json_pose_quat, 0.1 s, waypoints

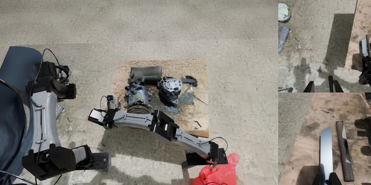R 281 192 32, 72 1 -70, 1 -100 1, 16. L 279 364 249, 45 0 -89, -1 -100 0, 26. Camera -122 48 901, 51 -2 -86, -4 -100 0
{"right": {"position": [0.281, 0.192, 0.032], "rotation": [0.000, -0.922, -0.008, -0.388], "gripper": 0.016}, "left": {"position": [0.279, 0.364, 0.249], "rotation": [0.000, 0.973, -0.003, 0.230], "gripper": 0.026}}

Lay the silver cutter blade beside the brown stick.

{"right": {"position": [0.291, 0.192, 0.025], "rotation": [0.000, -0.916, 0.006, -0.400], "gripper": 0.012}, "left": {"rotation": [0.002, 0.973, -0.003, 0.232]}}
